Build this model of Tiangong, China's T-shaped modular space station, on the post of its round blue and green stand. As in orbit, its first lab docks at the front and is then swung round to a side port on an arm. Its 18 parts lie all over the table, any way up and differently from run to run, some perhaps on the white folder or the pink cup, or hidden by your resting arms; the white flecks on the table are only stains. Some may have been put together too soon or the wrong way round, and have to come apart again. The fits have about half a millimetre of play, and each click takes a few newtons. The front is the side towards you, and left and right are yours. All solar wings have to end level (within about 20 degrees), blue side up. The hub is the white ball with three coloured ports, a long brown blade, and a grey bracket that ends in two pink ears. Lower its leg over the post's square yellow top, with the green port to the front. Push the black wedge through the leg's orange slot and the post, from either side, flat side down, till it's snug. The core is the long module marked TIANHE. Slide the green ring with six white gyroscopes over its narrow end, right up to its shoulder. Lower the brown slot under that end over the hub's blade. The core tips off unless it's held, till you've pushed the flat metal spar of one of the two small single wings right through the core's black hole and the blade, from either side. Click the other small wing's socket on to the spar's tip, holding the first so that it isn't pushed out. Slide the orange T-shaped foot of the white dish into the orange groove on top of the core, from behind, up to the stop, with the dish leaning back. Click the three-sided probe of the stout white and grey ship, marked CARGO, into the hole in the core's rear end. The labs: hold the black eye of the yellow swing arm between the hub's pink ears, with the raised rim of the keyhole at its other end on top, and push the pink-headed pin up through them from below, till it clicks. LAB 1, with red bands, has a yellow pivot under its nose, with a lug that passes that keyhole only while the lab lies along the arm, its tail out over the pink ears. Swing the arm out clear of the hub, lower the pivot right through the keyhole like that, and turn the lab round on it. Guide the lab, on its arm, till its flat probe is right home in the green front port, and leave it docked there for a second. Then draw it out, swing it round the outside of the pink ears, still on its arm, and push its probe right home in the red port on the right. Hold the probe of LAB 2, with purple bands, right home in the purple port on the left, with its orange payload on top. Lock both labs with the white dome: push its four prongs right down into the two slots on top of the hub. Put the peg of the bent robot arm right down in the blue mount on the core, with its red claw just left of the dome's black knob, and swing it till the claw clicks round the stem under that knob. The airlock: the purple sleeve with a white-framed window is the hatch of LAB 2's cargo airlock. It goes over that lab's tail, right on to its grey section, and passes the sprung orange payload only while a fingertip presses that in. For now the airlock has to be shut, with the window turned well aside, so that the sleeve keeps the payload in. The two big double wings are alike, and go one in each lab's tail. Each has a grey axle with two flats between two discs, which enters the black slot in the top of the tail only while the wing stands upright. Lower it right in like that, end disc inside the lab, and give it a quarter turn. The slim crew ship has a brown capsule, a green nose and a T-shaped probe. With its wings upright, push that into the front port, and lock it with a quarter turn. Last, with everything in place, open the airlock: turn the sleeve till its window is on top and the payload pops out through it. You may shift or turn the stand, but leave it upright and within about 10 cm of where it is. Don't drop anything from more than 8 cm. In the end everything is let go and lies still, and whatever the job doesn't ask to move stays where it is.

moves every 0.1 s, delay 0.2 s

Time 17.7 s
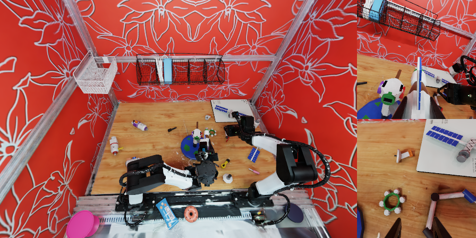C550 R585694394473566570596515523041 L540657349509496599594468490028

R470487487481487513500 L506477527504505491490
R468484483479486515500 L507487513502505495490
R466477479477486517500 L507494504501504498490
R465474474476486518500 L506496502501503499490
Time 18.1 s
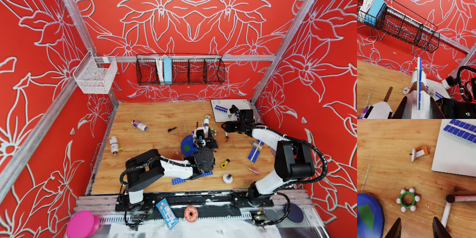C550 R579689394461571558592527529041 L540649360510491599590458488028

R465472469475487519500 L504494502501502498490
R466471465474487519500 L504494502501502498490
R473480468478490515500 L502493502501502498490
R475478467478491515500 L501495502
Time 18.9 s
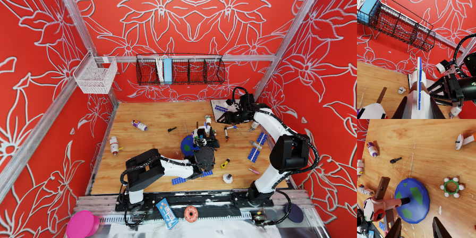C550 R566670388434570527575558531041 L542649360513491599589457484028

R479469469480494515500 L499498500
R479465468479494516500 L499498500
R480465466478494516500 L499498500
R481465467479495516500 L499498500
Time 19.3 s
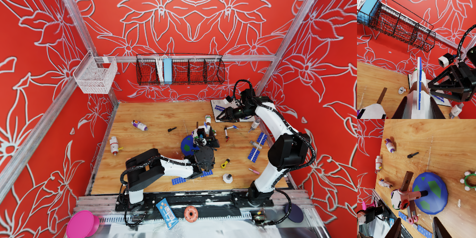C550 R562660383426565517567569528041 L542649360513491599589457484028

R484475471482496513500 L499498500
R486478473483496512500 L499498500
R488479476484497511500 L499498500
R488478479486497511500
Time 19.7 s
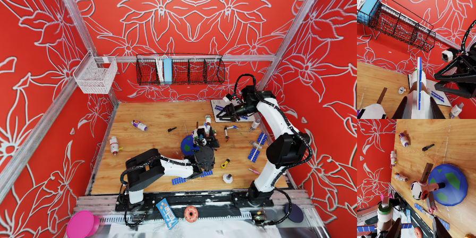C550 R559651378420559507559578521041 L542649360513491599589457484028

R489480479487498510500
R490482481488498510500
R490484483488498509500
R491484485489498508500
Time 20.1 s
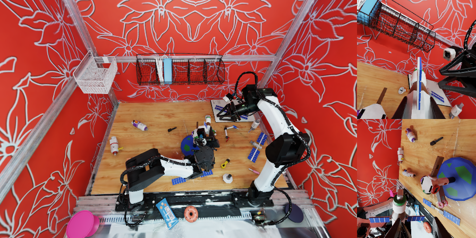C550 R557647375416555502554582516041 L542649360513491599589457484028

R491485486489498508500
R491485485489498508500
R491487486490498508500
R492490487491498507500
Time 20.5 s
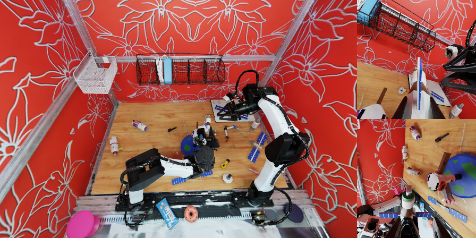C550 R557644374415552500552585513041 L542649360513491599589457484028

R493492489492498506500
R493493490493498505500
R493493491493498505500
R493494491494498505500
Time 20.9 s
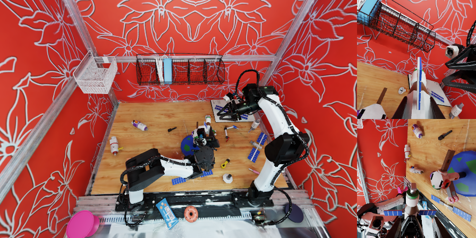C550 R556642373414550499550586512041 L542649360513491599589457484028

R495495492495499504500
R497497494496499503500
R499498496
R499500498
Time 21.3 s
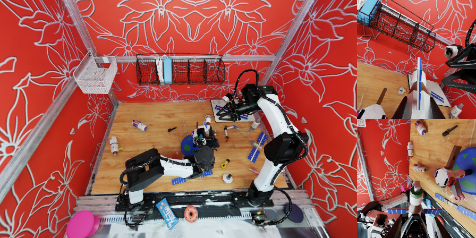C550 R555641371412547496547588509041 L541648360513491599589457484028

R500500498
R500500498
R501500498
R501500498
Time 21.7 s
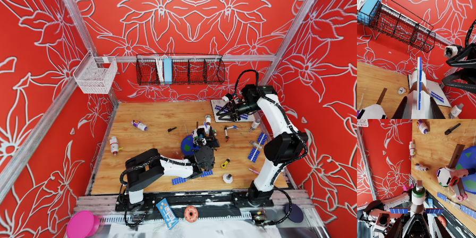C550 R554641371411546495546589508041 L541648360513491599589457484028

R501501498
R501501497
R501501497
R501501497
